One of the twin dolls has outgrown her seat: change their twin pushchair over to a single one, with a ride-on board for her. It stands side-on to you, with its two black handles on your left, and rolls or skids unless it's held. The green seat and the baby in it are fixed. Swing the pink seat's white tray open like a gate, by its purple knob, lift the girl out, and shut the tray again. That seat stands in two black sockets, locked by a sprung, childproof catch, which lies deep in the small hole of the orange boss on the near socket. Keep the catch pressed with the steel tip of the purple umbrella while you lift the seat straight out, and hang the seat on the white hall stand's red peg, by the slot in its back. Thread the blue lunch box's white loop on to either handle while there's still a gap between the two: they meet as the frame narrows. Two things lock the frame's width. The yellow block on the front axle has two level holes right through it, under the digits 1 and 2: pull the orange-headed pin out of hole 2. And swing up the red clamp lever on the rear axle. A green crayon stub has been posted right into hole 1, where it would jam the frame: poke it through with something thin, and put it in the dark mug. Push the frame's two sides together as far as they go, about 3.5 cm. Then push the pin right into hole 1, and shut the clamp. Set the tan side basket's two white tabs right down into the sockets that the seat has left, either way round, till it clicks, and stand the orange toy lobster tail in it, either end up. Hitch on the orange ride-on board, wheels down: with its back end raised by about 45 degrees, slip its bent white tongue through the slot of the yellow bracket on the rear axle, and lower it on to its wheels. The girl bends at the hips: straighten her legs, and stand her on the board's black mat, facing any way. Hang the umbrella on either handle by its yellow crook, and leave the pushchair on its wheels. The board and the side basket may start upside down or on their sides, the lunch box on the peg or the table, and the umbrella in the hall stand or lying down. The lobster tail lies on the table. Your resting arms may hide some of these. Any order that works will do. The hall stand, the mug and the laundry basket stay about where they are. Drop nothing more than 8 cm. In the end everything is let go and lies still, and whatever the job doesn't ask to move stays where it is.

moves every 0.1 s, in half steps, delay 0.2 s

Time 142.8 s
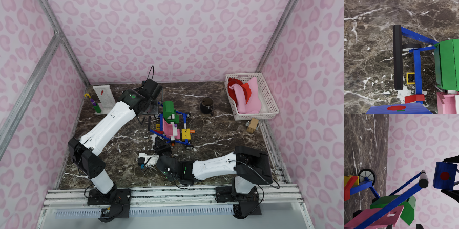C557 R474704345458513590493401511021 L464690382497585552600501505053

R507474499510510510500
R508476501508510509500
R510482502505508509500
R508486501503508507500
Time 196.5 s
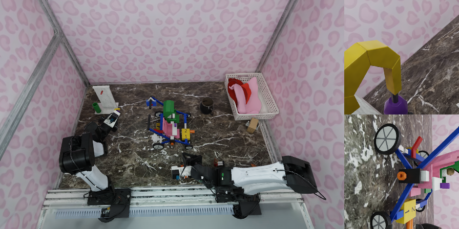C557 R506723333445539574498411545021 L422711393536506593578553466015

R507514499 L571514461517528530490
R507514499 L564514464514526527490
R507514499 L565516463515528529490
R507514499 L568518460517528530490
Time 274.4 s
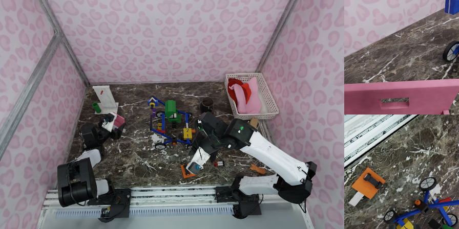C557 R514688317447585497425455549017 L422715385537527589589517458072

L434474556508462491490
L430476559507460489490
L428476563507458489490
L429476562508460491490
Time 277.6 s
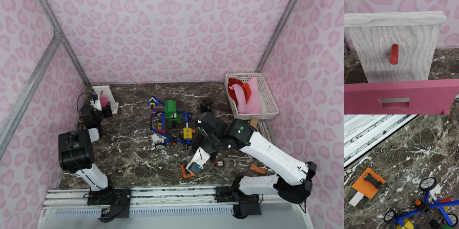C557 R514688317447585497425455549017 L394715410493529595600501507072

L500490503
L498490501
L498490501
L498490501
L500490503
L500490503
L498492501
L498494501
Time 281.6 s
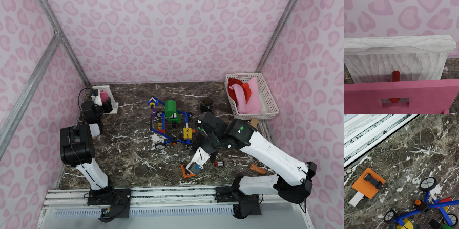C557 R514688317447585497425455549017 L394714418493526596600502507072

hold
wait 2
L499502506
L499504508
L499504511
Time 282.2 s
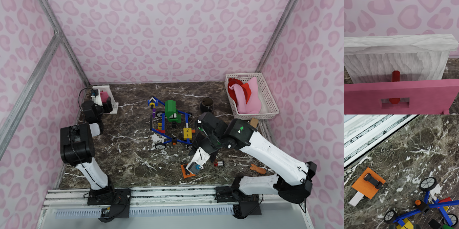C557 R514688317447585497425455549017 L394714418493526596600502507072

L499506511
L499508511
L498510510
L495504509
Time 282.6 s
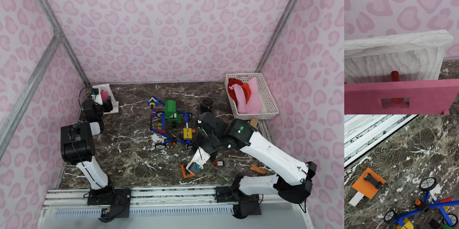C557 R514688317447585497425455549017 L394714420494526596600502506072

L493502508
L497504505
L495506504
L496506501
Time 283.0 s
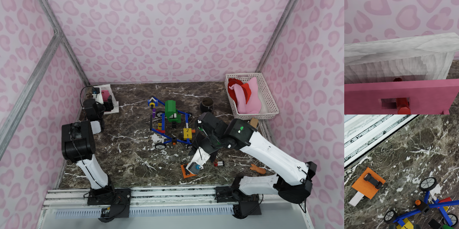C557 R514688317447585497425455549017 L394715422494526596600502506072

L496506498
L496506498
L497504497
L497506497
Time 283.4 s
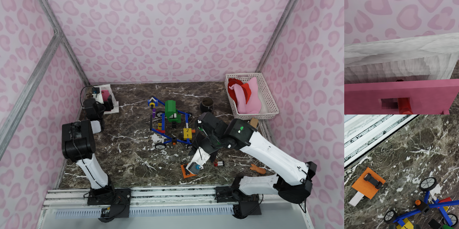C557 R514688317447585497425455549017 L394715422494526596600502506072

L497504497
L497504497
L497504497
L497504497
L497504497
L497504497
L497504497
L497506497
L500506497
L500506497
L500506497
L500506497
L500506497
L502506496
L502506496
L502506496
L500506497
L500506497
L500506497
L502506496
L502506496
L502506496
L503506497
L504508499499496498490
L506508501497494500490
L501508502497490500490
L503508500497492500490
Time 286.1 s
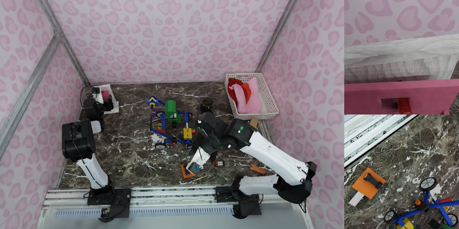C557 R514688317447585497425455549017 L394715422493525596600502507072

L501508502499492498490
L500508500
L500508500
L500506500
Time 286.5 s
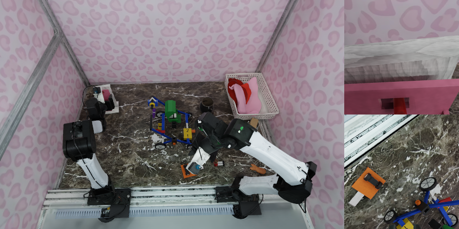C557 R514688317447585497425455549017 L394715423489525596599502511072

L502506499
L502506499
L503506497
L503506497
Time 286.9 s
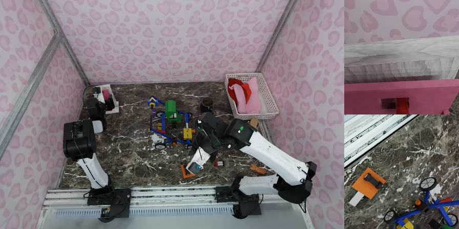C557 R514688317447585497425455549017 L394715423488525596599501512072

L503506497
L503508497
L503506497
L503508497
L504508499
L503508497
L503508497
L503508497
L503508497
L503508497
L503508497
L503508497
L503508497
L502506499
L503506500
L502504499
L500504500
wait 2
L500502500498500501517
L500502500498500501517
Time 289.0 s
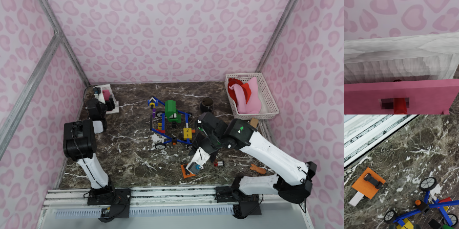C557 R514688317447585497425455549017 L394716423488526596599501512072

L502498480498500501515
L505496465
L506494459
L504474463
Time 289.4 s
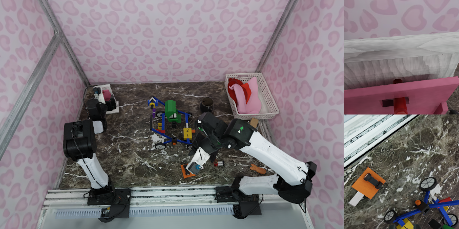C557 R514688317447585497425455549017 L395718421488527596599501512087

L502464470
L502470470
L501478476
L502482478
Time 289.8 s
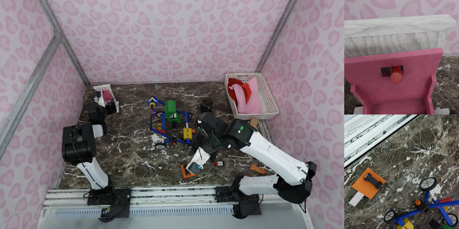C557 R514688317447585497425455549017 L396716416488527596599501512087

L501482479
L501482476
L501484482
L497484484
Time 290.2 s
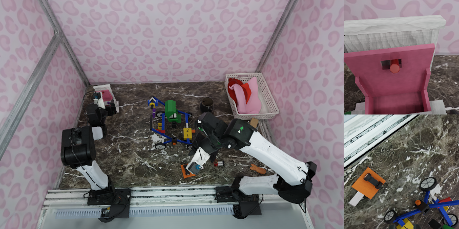C557 R514688317447585497425455549017 L396715413488526596599501512087

L499486486
L497488487
L497488490
L497490493
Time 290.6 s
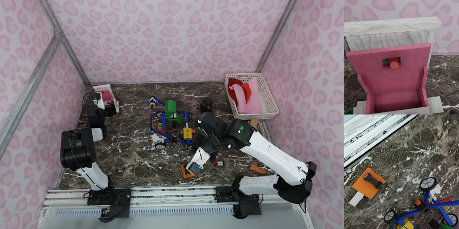C557 R514688317447585497425455549017 L397714412488526596599501512087

L497490493
L497490493
L497490493
L497490493
L497490493
L497494493
L498502494
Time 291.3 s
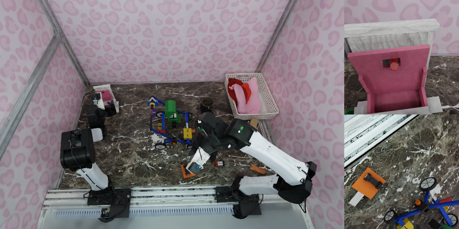C557 R514688317447585497425455549017 L396713411488525596599501512087

L499508496
L500510497
L502508499
L502506499
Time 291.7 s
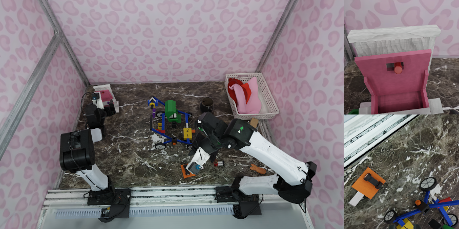C557 R514688317447585497425455549017 L396712411487525596599501513087

L502506499
L502506499
L502506499
L502506499
L502504499
L502504499
L502504499
L502504499
hold
R508518522499508506500 L522508485494506492491
R517536543499518508500 L541514472489510483491
R522546556497522513500 L556516465486512476495
R516540559499522518507 L564518464483514473491
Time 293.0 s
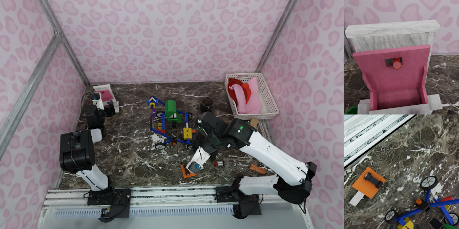C557 R515690319448585498427456553017 L397713410489527596599501512082

R511536561503520523507 L571524464481516469491
R506534559503518523500 L570532462479516468495
R506534562504518525500 L570534459478516466490
R506532565504520525500 L570534459477516465490
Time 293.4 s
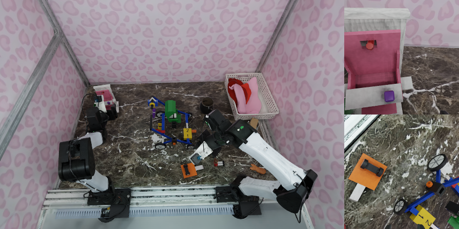C557 R521701331445583506440456567023 L406714403499534594599489505071

R507532563504520525500 L570530459476516468495
R506532565506520523506 L570528459476516468490
R506532567507520525506 L570530456476516468491
R506534567506520523500 L569532455476514468495
